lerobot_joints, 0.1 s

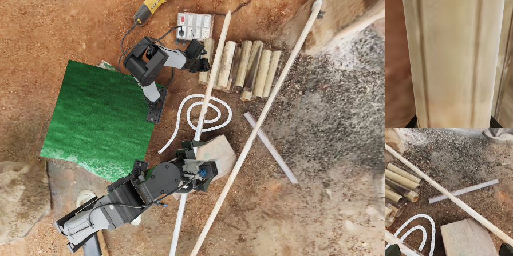R joints 47 86 110 -55 16 10, 310 42 514, 76 41 -50, 47 -88 -1, 92. L joints 59 98 39 1 17 -42, 225 504 104, 52 29 -81, 84 2 54, 57. Camera 244 98 957, -1 5 -100, 97 24 0
{"right_j1.pos": 46.9, "right_j2.pos": 86.4, "right_j3.pos": 110.3, "right_j4.pos": -55.2, "right_j5.pos": 16.1, "right_j6.pos": 9.9, "right_grip.pos": 100, "left_j1.pos": 59.5, "left_j2.pos": 97.8, "left_j3.pos": 38.9, "left_j4.pos": 0.9, "left_j5.pos": 17.4, "left_j6.pos": -41.8, "left_grip.pos": 61}

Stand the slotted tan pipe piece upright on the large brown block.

{"right_j1.pos": 46.9, "right_j2.pos": 86.4, "right_j3.pos": 110.3, "right_j4.pos": -55.2, "right_j5.pos": 16.1, "right_j6.pos": 9.9, "right_grip.pos": 100, "left_j1.pos": 64.8, "left_j2.pos": 79.5, "left_j3.pos": 36.4, "left_j4.pos": -11.3, "left_j5.pos": 22.4, "left_j6.pos": -34.5, "left_grip.pos": 16}
